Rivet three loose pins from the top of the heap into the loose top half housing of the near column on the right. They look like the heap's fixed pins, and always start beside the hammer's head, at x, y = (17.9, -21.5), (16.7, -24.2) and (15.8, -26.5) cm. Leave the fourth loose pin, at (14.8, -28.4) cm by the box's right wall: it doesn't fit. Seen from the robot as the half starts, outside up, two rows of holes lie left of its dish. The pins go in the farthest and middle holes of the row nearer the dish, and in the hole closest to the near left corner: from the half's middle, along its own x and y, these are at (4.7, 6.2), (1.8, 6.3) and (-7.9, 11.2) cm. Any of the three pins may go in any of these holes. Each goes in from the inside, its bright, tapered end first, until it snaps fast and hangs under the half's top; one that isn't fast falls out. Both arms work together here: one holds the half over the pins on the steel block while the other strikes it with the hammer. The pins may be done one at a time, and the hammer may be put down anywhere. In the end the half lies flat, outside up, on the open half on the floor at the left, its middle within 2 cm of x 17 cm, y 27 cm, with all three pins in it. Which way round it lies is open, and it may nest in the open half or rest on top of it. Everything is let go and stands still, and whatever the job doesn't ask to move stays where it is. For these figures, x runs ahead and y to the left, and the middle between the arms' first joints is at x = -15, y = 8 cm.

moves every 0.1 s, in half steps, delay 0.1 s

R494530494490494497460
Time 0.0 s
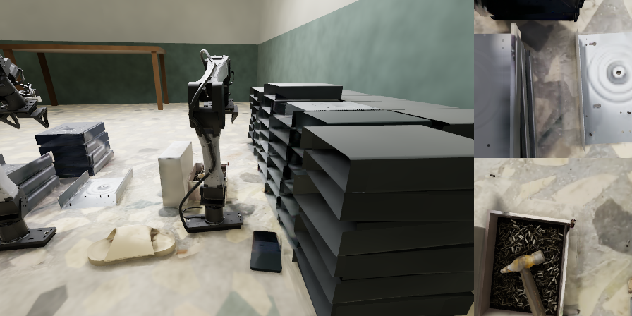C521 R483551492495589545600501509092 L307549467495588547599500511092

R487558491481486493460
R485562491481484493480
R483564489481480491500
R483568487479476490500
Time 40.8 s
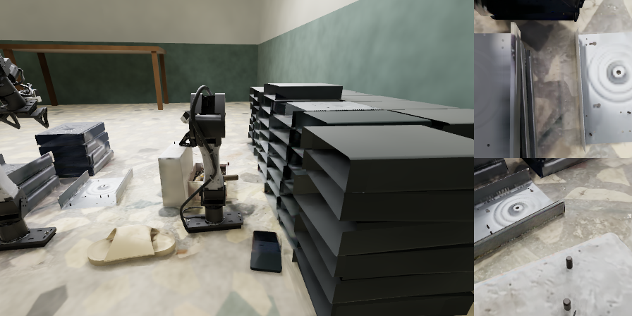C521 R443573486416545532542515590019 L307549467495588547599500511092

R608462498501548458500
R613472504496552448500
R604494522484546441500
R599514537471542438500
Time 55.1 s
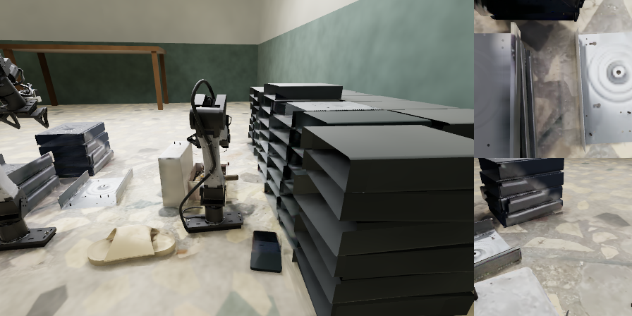C521 R445571504413513547548500588019 L307549467495588547599500511092

R498508498
R498506498
R498506498
R498502498
R498498498
R500488498
R502478498
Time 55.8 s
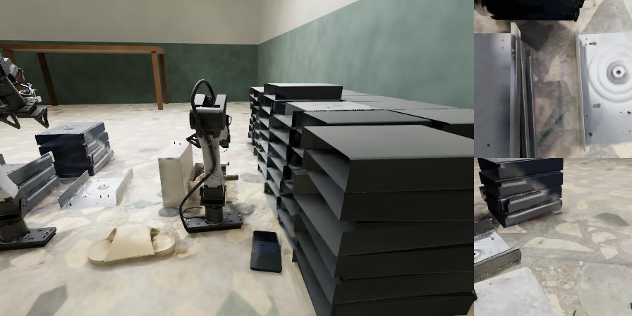C521 R445572504413514547548503588019 L307549467495588547599500511092

R510460497
R520446497
R534432503506512500500
R545420515508524497500
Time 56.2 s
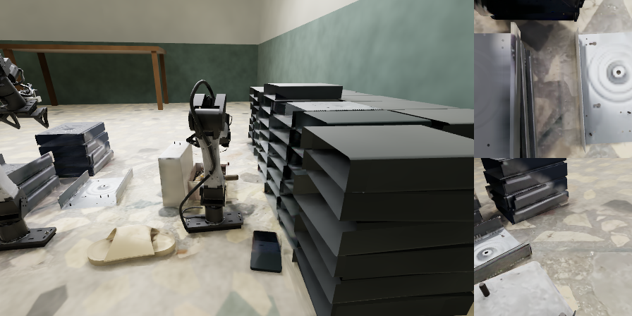C521 R446572502413518546548514587019 L307549467495588547599500511092

R561412536502544498500
R574414555494564498500
R591422565486584503500
R606424570483598509500
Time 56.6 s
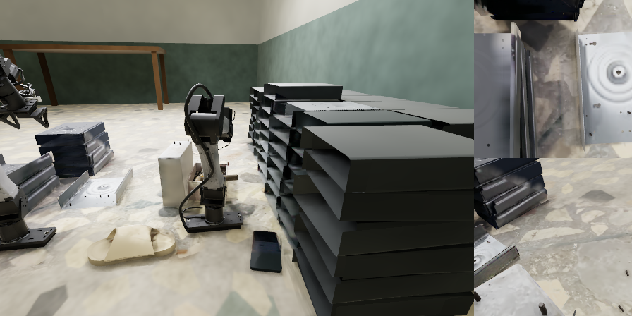C521 R453567505425524562566522572019 L307549467495588547599500511092

R625418565485610519500
R636412554490616525500
R645404535496618532500
R652396519505620538500
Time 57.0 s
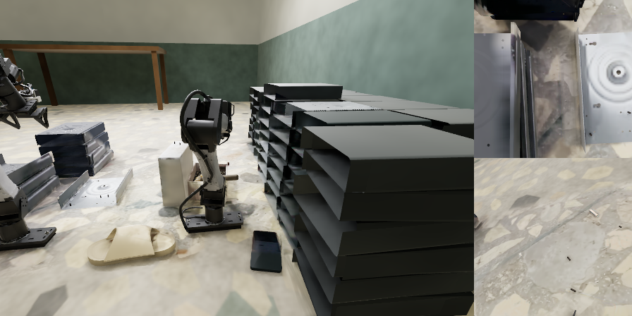C521 R469564511462532587589537526019 L307549467495588547599500511092

R654386497517620543500
R655380478525620544500
R655374454536620547500
R654372434544620549500
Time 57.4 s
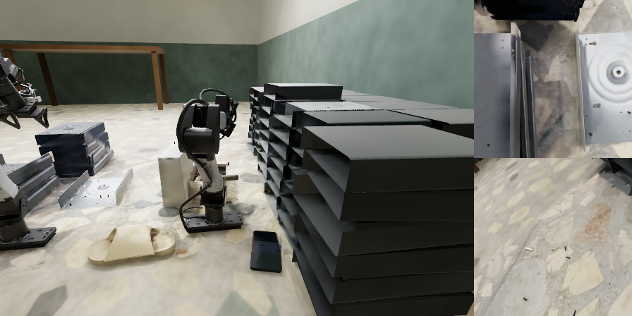C521 R488558510509530595581554476019 L307549467495588547599500511092

R648370409556618548500
R642368389564618547500
R630372366574616545500
R621376349579614542500
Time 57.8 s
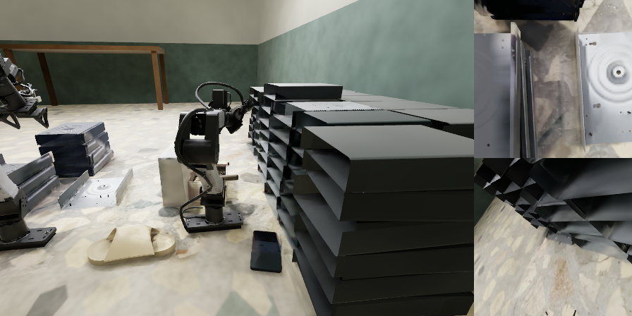C521 R507547498554519582545575453019 L307549467495588547599500511092

R608384330587612538500
R595390316593610533500
R581402317588602524500
R571414324584596518500
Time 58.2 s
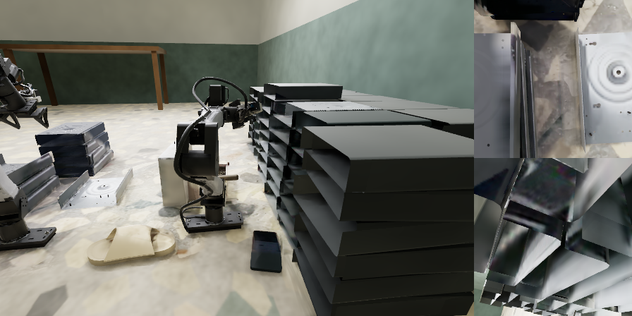C521 R521537476586508550510594469019 L307549467495588547599500511092

R569428346569582509500
R566436365556574504500
R566446393540558499500
R566446413530548496500
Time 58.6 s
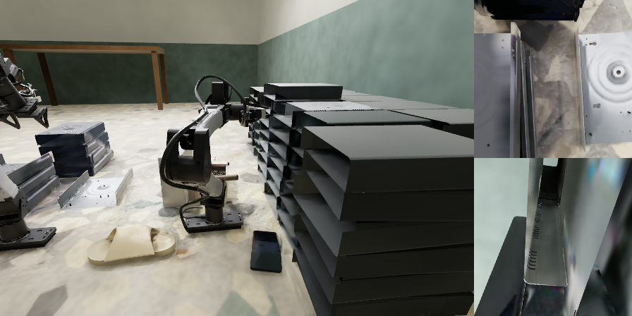C521 R532533458599503516498600491019 L307549467495588547599500511092

R567452425522540494500
R565454433516532493500
R541452455516518493500
R516450477514504493500
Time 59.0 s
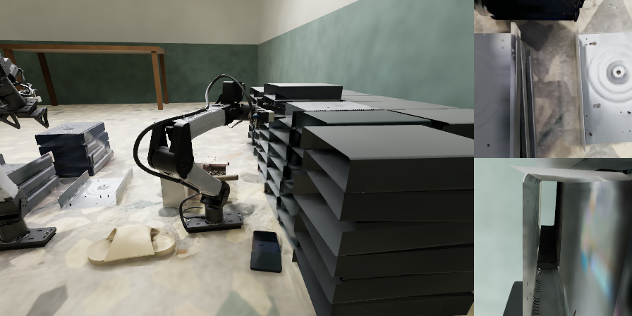C521 R544533448600504494496600494019 L307549467495588547599500511092

R501450488513500491500
R497450484513502491500
R497452482511502491500
R497452482513504491500
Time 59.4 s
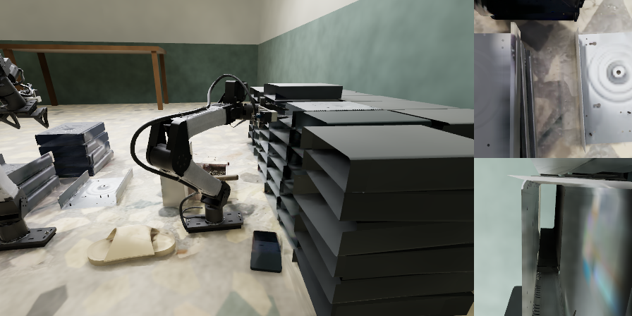C521 R544531448600503495497600496019 L307549467495588547599500511092

R497462484510502493500
R497476488506502496500
R497486492
R498494496
